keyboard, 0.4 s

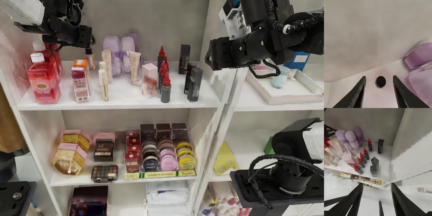R 159 242 537, -25 56 79, 95 0 31, 60. L -252 309 778, 20 50 84, 97 -2 -22, 57. Camera 420, 3 61 79, 100 -5 0

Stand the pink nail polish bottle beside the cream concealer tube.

R> x1 L> d1 f9 s2 k1 x1
